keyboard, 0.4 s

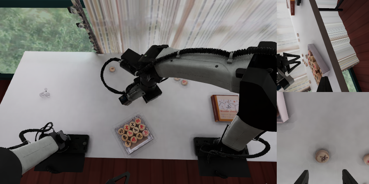R 26 561 236, -3 100 2, -51 -3 86, 48. L -47 564 -62, 57 50 65, -33 87 -38, 0. Camera 614, -1 91 41, 100 1 0

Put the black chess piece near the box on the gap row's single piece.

R> a1 f1 L> f1
